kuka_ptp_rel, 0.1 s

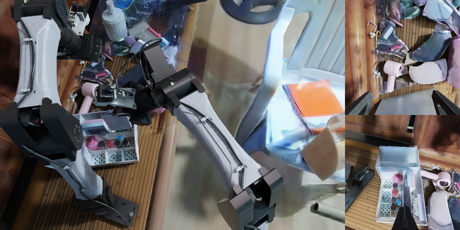R joints 51 122 123 -60 -44 -55, 225 240 236, -32 72 -61, 89 45 6, 2. L joints 29 109 116 -80 5 14, 370 417 220, 28 6 -96, 23 -97 0, 87. Camera 41 21 803, 37 13 -92, 33 -94 0

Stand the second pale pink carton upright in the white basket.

R: PTP_REL {A1 0.05, A2 0.15, A3 -0.34, A4 0.34, A5 0.11, A6 0.12}
R: GRIP(0.4)
L: GRIP(87.7)
